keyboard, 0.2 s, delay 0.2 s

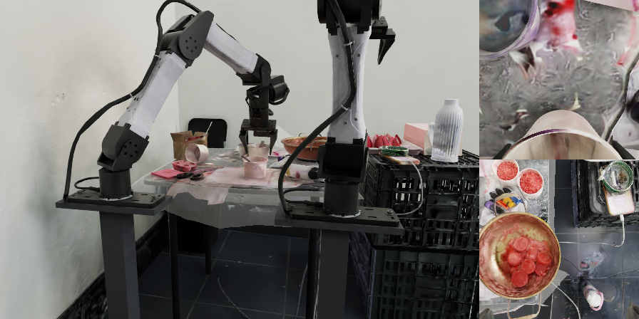R 286 -57 883, 10 89 45, 98 -2 -19, 92. L 58 201 1066, 3 96 28, 99 1 -15, 66. Camera 248, 0 21 98, 100 0 0

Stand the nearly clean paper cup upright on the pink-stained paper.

L> a16 r4 s24 e6 j1 x4
